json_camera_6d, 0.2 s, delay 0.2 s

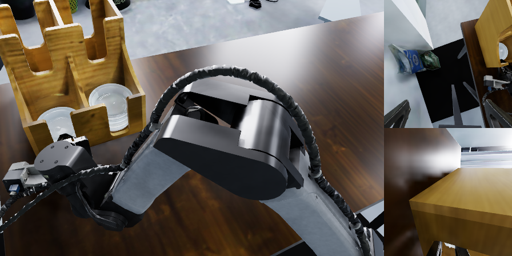R -251 28 645, -49 -47 73, -2 -84 -55, 18. L -443 -80 333, -21 21 95, 97 -8 24, 93. Camera 554, 10 -66 -75
{"right": {"position": [-0.251, 0.028, 0.645], "rotation": [-0.872, 0.285, -0.398, -0.022, -0.835, -0.550], "gripper": 0.018}, "left": {"position": [-0.443, -0.080, 0.333], "rotation": [-0.123, -0.974, 0.190, 0.969, -0.076, 0.235], "gripper": 0.093}}

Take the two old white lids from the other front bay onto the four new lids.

{"right": {"position": [-0.251, 0.024, 0.647], "rotation": [-0.878, 0.290, -0.381, -0.039, -0.836, -0.547], "gripper": 0.007}, "left": {"position": [-0.443, -0.080, 0.333], "rotation": [-0.122, -0.974, 0.191, 0.969, -0.076, 0.235], "gripper": 0.093}}
